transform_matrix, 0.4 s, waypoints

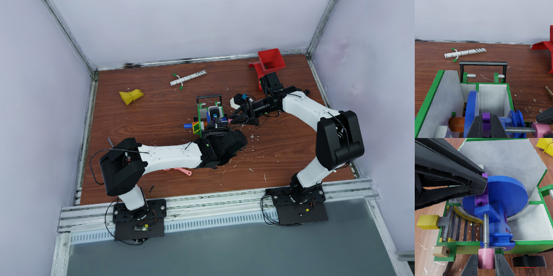R 276 -83 155, -2 86 -52, 100 0 -4, 14. L 262 -5 184, 95 2 -30, 2 -100 2, 6. Camera -199 45 936, 46 -2 -89, -9 -100 -2
right matrix: 0.032 0.999 -0.016 0.276 0.515 -0.003 0.857 -0.083 0.856 -0.036 -0.515 0.155; gripper: 0.014
left matrix: 0.303 0.021 0.953 0.262 0.023 -1.000 0.015 -0.005 0.953 0.018 -0.304 0.184; gripper: 0.006

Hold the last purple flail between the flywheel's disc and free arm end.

right matrix: 0.033 0.999 -0.016 0.276 0.515 -0.003 0.857 -0.083 0.856 -0.036 -0.515 0.155; gripper: 0.000
left matrix: 0.320 0.019 0.947 0.265 0.016 -1.000 0.014 -0.006 0.947 0.011 -0.320 0.173; gripper: 0.000
